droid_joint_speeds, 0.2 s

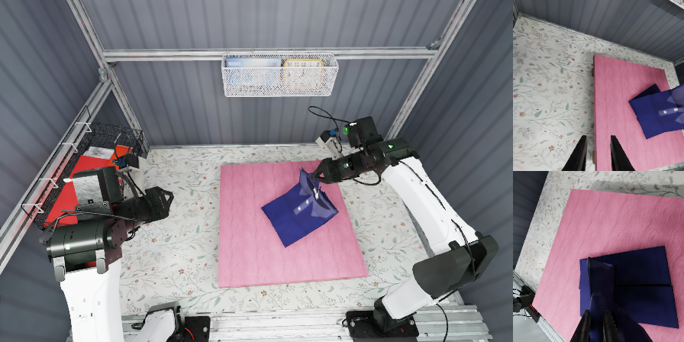R joints 17 94 101 -67 -26 5, 347 -120 285, 31 56 -77, 40 -81 -43, 11. L joints 10 58 92 -76 22 -10, 227 280 373, 74 -25 -63, 1 -93 37, 22. Camera -111 73 882, 63 -2 -78, -3 -100 0

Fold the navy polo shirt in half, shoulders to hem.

[-0.29, 0.11, -0.57, 0.52, -0.08, -0.21, 1.00, 0.00, 0.00, 0.00, 0.00, 0.00, 0.00, 0.75]
